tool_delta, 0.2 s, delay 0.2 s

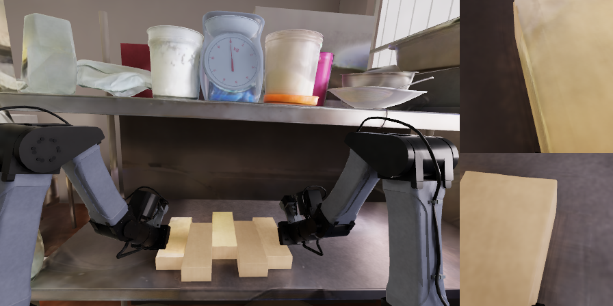R 189 412 661, -28 60 75, 95 9 29, 0. L -200 427 631, 19 64 74, 98 -9 -17, 0. Camera 441, 1 20 98, 100 -4 0

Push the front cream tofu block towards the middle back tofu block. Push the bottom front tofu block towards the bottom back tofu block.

R502512496499500499500 L503492493500500502500
